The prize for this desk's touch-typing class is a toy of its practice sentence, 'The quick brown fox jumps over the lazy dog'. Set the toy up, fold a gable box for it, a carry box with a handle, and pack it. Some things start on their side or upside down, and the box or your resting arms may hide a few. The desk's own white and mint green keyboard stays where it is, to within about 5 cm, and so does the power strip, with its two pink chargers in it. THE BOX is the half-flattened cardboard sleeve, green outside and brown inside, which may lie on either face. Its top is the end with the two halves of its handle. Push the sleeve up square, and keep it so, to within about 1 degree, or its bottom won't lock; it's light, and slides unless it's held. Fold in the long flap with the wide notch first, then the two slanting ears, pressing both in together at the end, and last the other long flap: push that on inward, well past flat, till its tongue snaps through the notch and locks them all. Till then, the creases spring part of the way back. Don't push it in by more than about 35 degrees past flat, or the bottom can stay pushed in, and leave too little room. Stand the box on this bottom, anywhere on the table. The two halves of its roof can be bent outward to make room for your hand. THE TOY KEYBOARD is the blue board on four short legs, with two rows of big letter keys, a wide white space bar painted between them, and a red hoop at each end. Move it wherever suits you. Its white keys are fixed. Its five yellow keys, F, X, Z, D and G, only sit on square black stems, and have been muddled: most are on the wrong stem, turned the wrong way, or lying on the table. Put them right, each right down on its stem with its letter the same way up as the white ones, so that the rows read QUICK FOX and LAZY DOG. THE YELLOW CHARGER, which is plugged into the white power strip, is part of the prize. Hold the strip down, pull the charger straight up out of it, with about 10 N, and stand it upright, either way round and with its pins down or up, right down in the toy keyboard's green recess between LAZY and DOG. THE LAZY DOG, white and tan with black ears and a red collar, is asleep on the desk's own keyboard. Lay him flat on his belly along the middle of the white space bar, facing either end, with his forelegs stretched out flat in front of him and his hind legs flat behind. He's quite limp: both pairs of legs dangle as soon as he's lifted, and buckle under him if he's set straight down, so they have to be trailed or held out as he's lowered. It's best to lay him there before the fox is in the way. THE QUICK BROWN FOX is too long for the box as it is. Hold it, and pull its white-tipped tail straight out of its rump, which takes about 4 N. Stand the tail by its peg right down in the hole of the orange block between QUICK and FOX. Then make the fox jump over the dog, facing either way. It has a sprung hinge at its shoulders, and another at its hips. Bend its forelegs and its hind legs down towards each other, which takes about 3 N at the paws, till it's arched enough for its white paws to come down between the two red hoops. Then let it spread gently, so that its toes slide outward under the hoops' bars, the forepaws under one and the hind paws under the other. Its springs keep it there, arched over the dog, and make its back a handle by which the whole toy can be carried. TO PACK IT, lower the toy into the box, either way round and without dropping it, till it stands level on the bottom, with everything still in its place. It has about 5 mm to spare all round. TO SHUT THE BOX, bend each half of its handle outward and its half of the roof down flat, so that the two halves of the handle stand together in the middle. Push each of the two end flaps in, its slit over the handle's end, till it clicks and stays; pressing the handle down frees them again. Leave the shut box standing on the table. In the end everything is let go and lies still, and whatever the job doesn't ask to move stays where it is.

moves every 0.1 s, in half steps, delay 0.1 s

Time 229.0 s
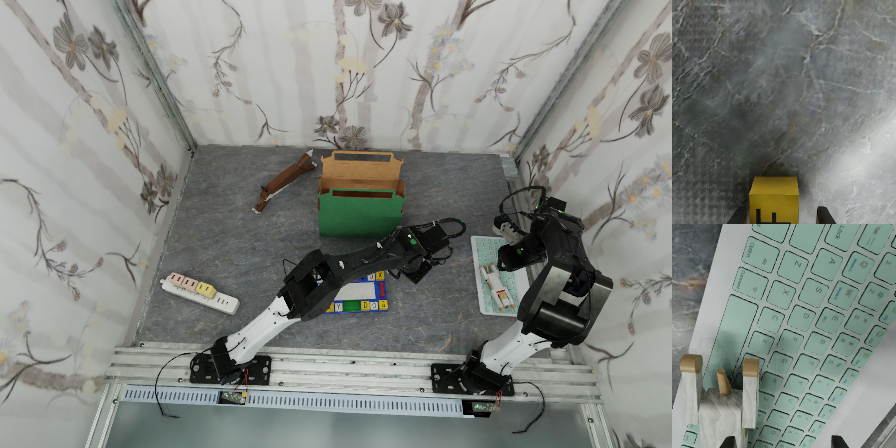C560 R622729348497600506595501532044 L555741349521596519569499428034

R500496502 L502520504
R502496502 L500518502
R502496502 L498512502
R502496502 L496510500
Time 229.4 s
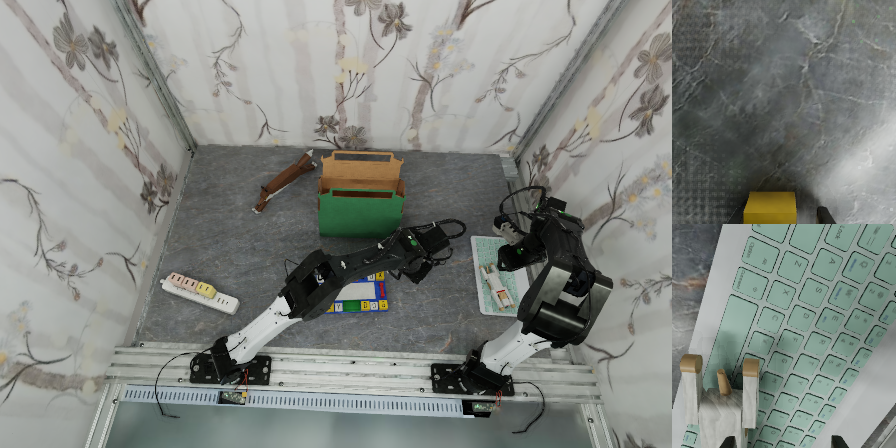C560 R622729348497600506595501532044 L556743350521596519569499428034

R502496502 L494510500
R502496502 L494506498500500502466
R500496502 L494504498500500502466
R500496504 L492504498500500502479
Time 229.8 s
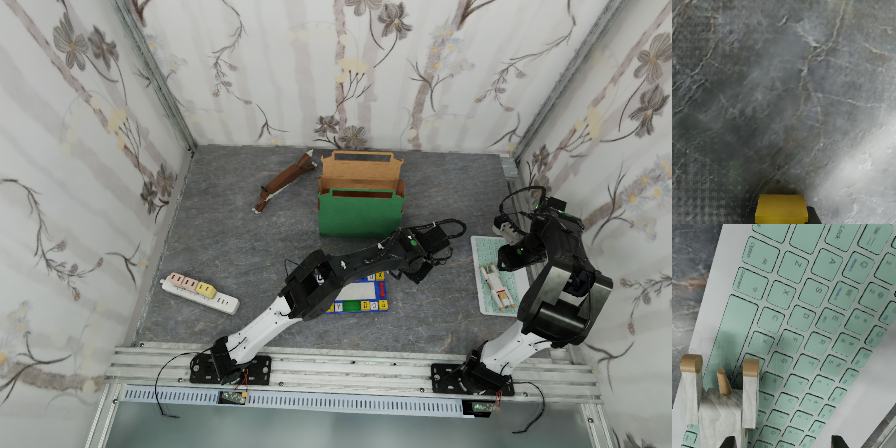C560 R622729348497600506595501532044 L557743350522596519569499428022

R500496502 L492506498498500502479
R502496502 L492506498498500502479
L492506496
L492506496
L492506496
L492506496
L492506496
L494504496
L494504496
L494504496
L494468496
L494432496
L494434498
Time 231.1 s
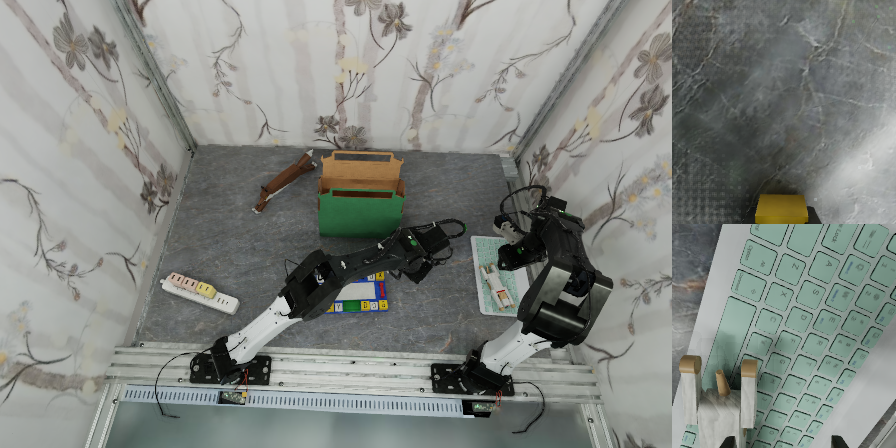C560 R622729349497600506595500532044 L556742350521596519570499428022

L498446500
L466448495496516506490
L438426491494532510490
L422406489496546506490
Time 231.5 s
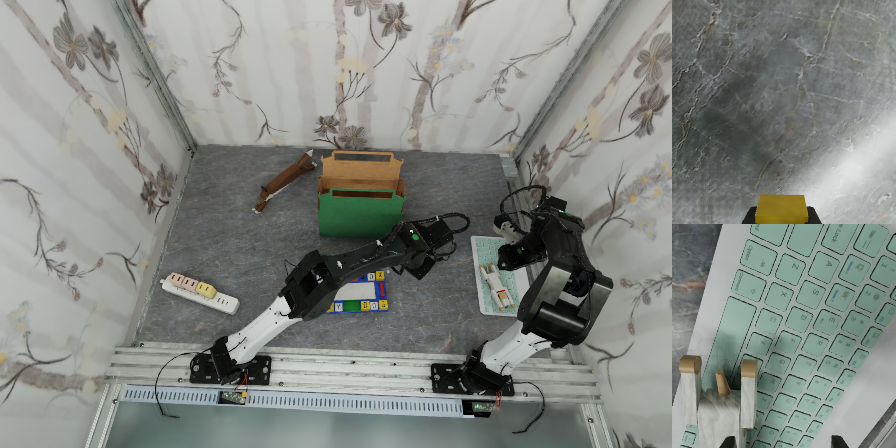C560 R622729349497600506595500532044 L556736350520596519568500426022

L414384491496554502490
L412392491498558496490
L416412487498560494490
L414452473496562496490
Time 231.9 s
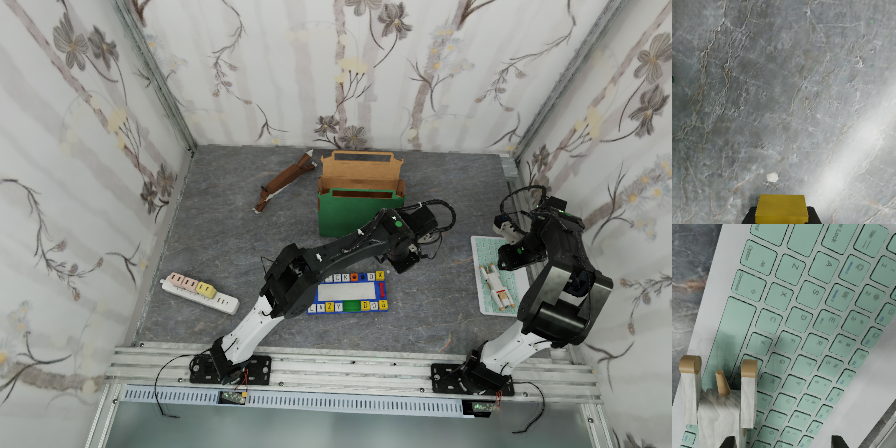C560 R622729349497600506595500532044 L543724349520597512550501413022

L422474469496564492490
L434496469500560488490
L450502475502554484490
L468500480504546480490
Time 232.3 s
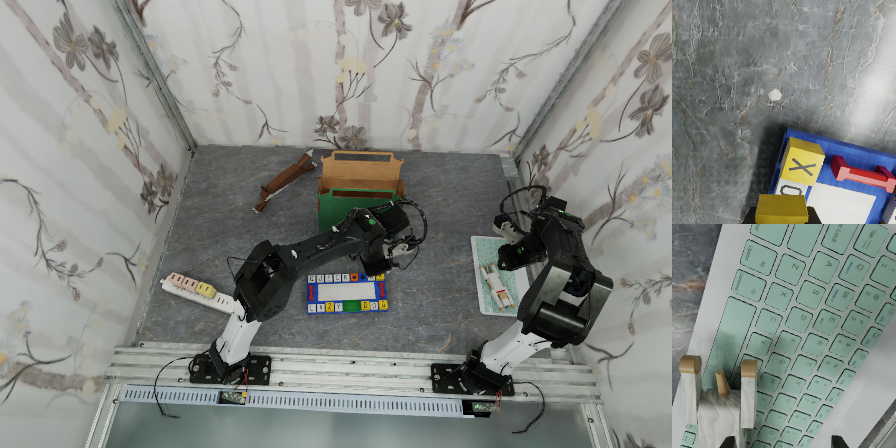C560 R622729349497600506595500532044 L527726343518598502526498403022

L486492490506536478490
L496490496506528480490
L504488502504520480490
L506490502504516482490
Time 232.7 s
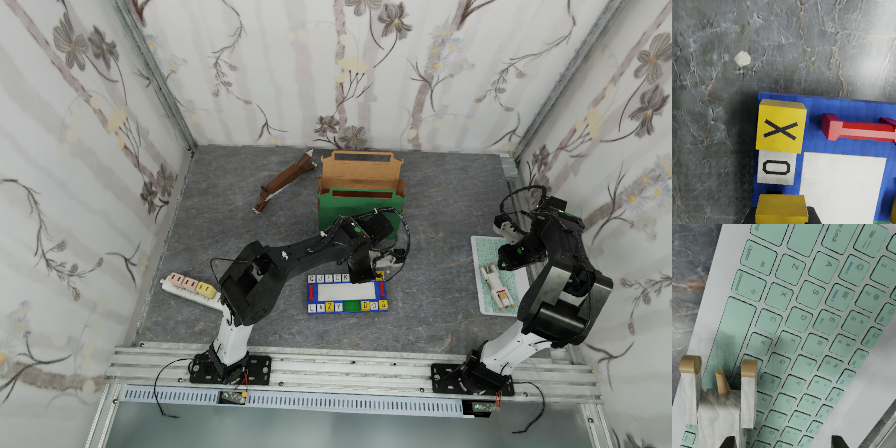C560 R622729349498600506595500532044 L521731341521598499510497401022

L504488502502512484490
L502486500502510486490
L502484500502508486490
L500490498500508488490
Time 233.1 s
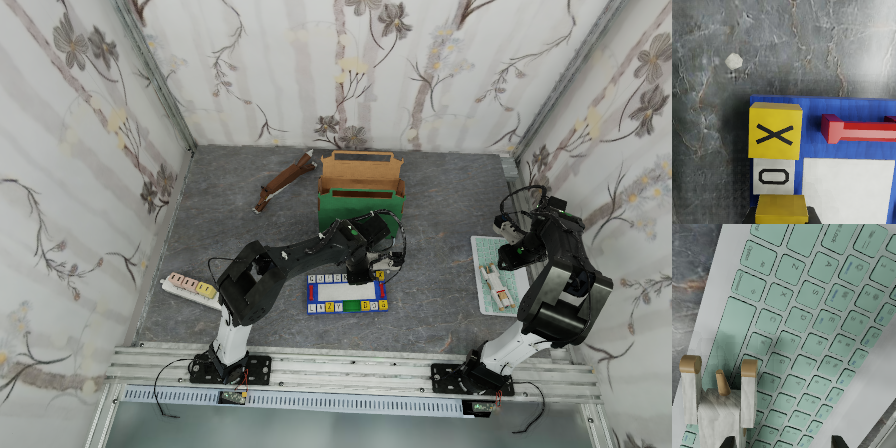C560 R622729349498600507595500532044 L521733341524597499506498400022

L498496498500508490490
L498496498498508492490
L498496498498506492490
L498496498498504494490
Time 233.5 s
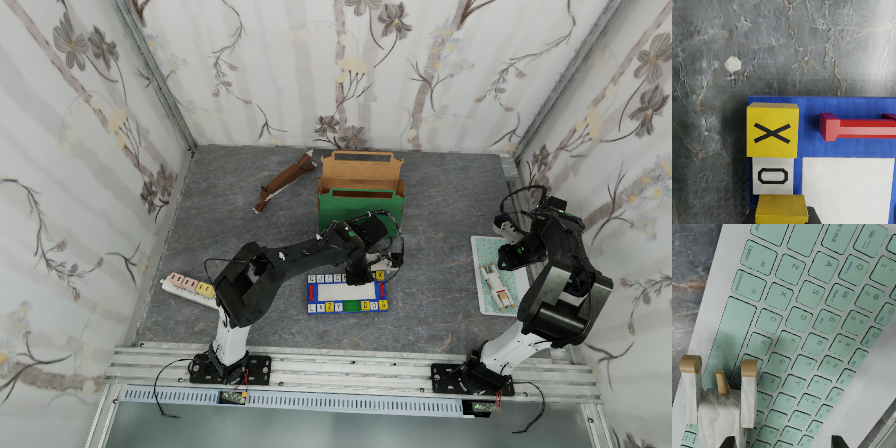C560 R622729349498600506595500532044 L521733341526597500504499400022

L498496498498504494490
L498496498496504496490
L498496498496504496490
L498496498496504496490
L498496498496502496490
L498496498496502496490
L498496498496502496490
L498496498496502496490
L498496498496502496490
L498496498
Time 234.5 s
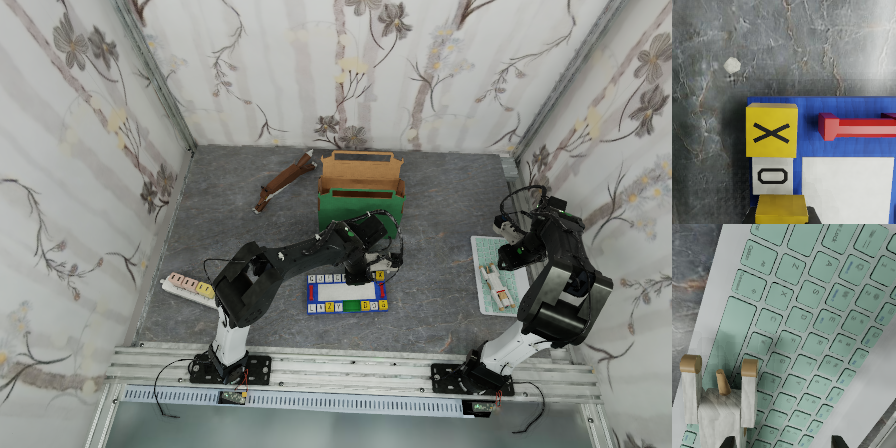C560 R622729349498600506595500532044 L521733341527596500503499400022

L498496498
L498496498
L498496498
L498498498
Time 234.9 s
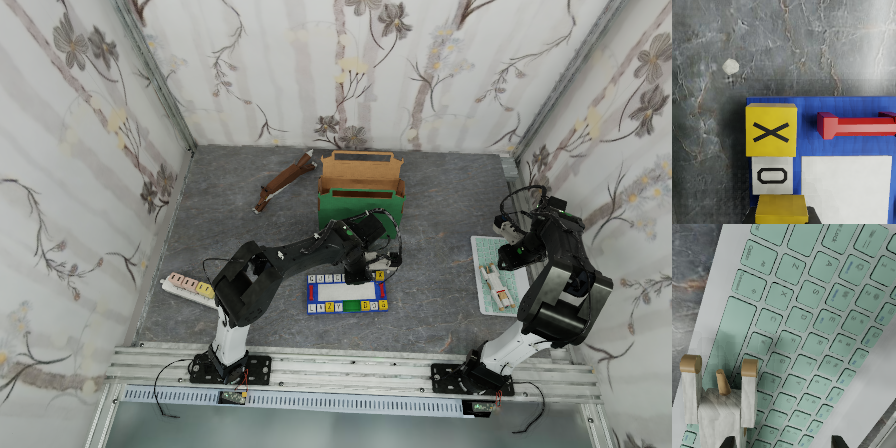C560 R622729349498600506595500532044 L521733341528596498502497400022

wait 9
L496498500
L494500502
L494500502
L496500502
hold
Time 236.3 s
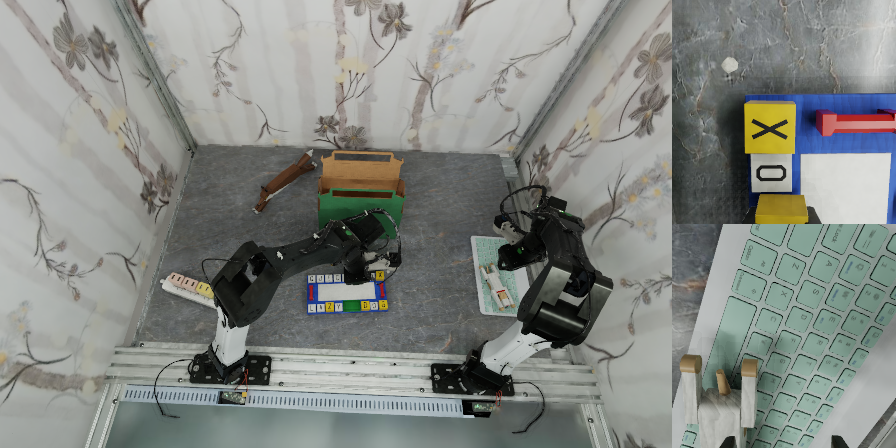C560 R622729349498600506595500532044 L521733341528596498502497400022

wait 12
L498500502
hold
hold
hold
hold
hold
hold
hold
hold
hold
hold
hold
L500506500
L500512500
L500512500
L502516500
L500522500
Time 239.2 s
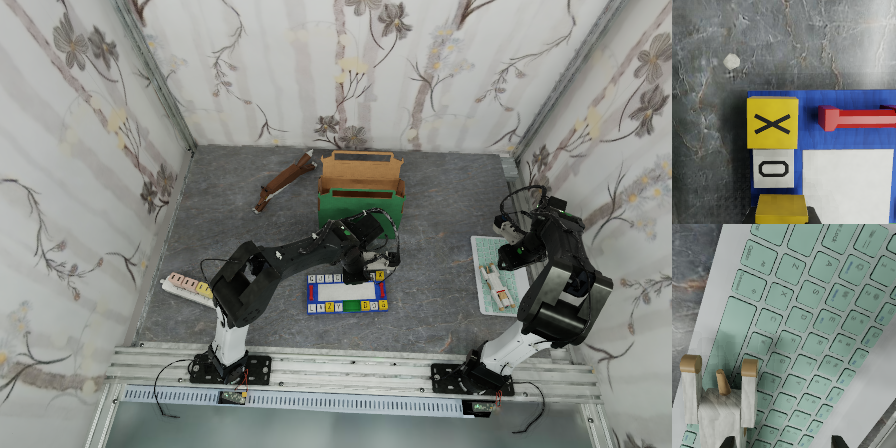C560 R622729349498600506595500532044 L520733341529596498502497400022

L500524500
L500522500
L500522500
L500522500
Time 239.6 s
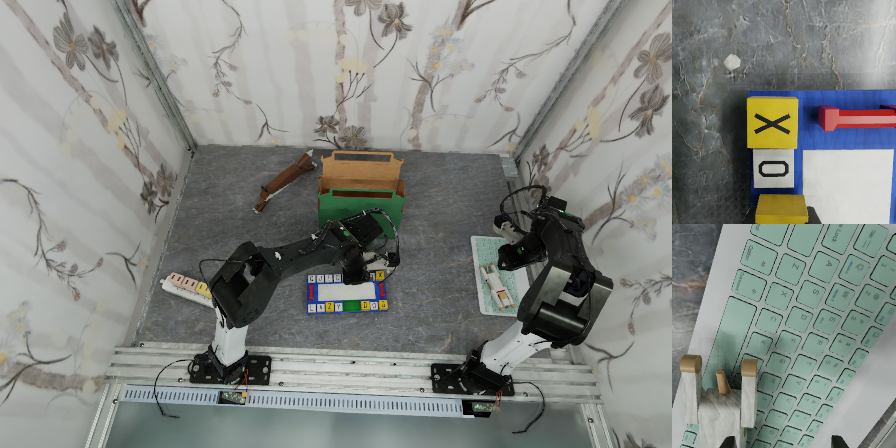C560 R622729349498600506595500532044 L520733341529596499502498400022

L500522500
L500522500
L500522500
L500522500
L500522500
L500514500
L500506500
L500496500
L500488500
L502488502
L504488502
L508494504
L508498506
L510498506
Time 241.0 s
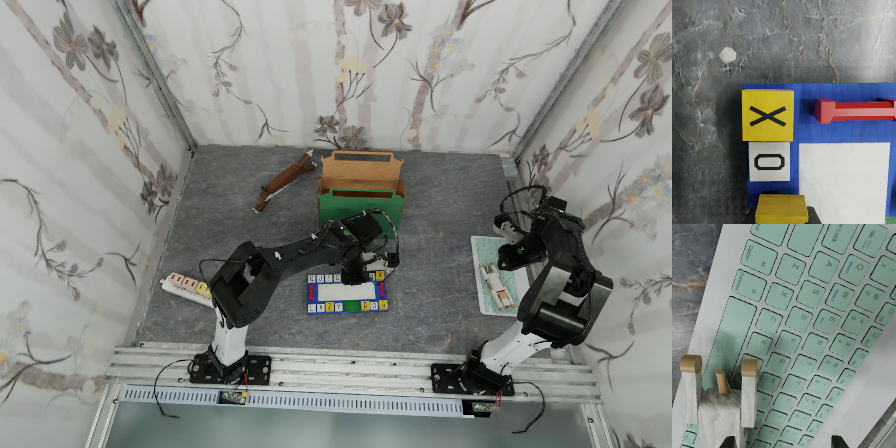C560 R622729349498600506595500532044 L519733340528596498502497400022

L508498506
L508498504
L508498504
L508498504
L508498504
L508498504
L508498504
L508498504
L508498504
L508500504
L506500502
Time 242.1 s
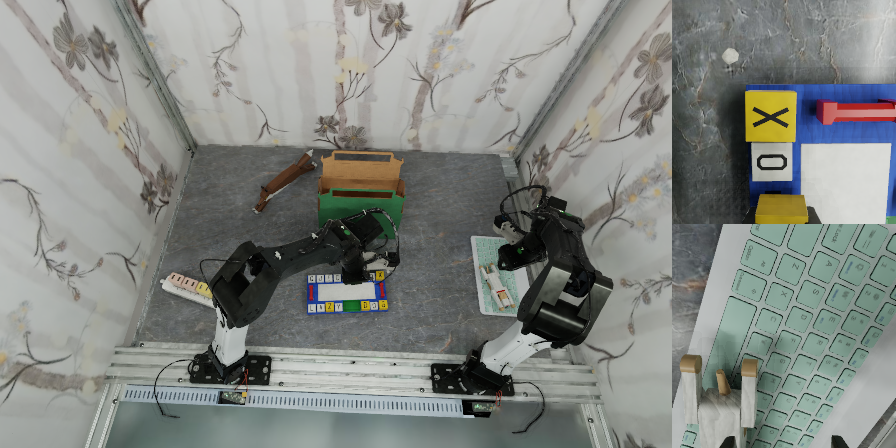C560 R622729349498600506595500532044 L520733341528596498502497400022

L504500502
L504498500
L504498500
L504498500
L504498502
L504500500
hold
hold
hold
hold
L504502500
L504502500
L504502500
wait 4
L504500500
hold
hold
